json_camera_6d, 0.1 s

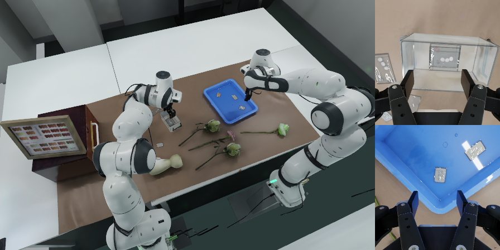R 378 -183 1290, 1 52 85, 21 -83 51, 58. L -122 -72 1275, -1 51 86, 59 70 -40, 68. Camera 1150, 0 -51 -86
{"right": {"position": [0.378, -0.183, 1.290], "rotation": [-0.977, -0.178, 0.120, 0.214, -0.834, 0.509], "gripper": 0.058}, "left": {"position": [-0.122, -0.072, 1.275], "rotation": [0.806, -0.506, 0.309, 0.592, 0.699, -0.400], "gripper": 0.068}}

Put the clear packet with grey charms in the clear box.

{"right": {"position": [0.378, -0.184, 1.290], "rotation": [-0.976, -0.180, 0.120, 0.216, -0.834, 0.508], "gripper": 0.058}, "left": {"position": [-0.168, -0.078, 1.238], "rotation": [0.499, -0.743, 0.446, 0.867, 0.426, -0.259], "gripper": 0.084}}
